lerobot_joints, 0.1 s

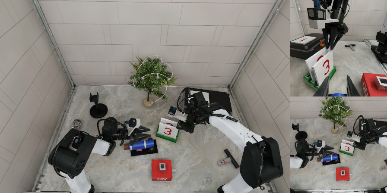R joints 19 92 71 -47 -22 -46, 326 -128 150, 20 45 -87, -93 37 -2, 19. L joints -21 99 29 64 61 5, 274 33 170, 11 -99 -5, -99 -11 0, 30. Camera -129 54 922, 65 -1 -76, 0 -100 1
{"right_j1.pos": 19.1, "right_j2.pos": 92.0, "right_j3.pos": 71.1, "right_j4.pos": -47.2, "right_j5.pos": -22.3, "right_j6.pos": -45.7, "right_grip.pos": 20, "left_j1.pos": -21.1, "left_j2.pos": 99.0, "left_j3.pos": 29.3, "left_j4.pos": 64.4, "left_j5.pos": 61.5, "left_j6.pos": 4.7, "left_grip.pos": 32}

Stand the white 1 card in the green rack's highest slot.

{"right_j1.pos": 16.2, "right_j2.pos": 91.1, "right_j3.pos": 75.9, "right_j4.pos": -54.5, "right_j5.pos": -22.4, "right_j6.pos": -39.2, "right_grip.pos": 19, "left_j1.pos": -21.1, "left_j2.pos": 99.0, "left_j3.pos": 29.3, "left_j4.pos": 64.4, "left_j5.pos": 61.5, "left_j6.pos": 4.7, "left_grip.pos": 33}
